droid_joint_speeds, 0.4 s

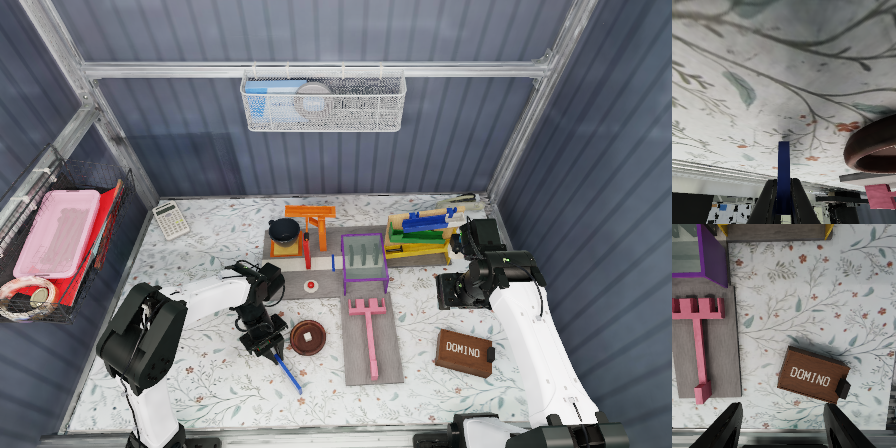R joints 2 73 73 -73 1 1, 255 -299 218, 31 1 -95, 1 -100 0, 56. L joints -31 109 66 -61 26 -66, 195 97 44, -40 -29 -87, 62 -79 -3, 8. Camera -113 -45 925, 63 0 -78, -2 -100 -1

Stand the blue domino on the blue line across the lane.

[0.00, 0.00, 0.00, 0.00, 0.00, 0.00, 0.36, -0.23, 0.01, 0.54, -0.16, -0.50, -0.09, 1.00]
